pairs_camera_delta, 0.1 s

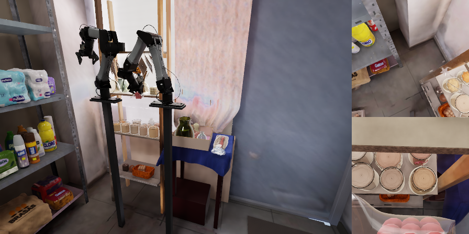R -274 -173 1302, 21 59 78, 95 6 -31, 49. L -658 -399 1279, -44 63 64, 69 -22 69, 92. Camera 260, 0 -95 -31

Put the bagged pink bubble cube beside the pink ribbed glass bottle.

R: position x=-61 y=-36 z=+26 rotation rx=+1.2 ry=-4.5 rz=-2.4 grip=-5 | L: position x=+0 y=+0 z=+0 rotation rx=-0.1 ry=+0.0 rz=-0.1
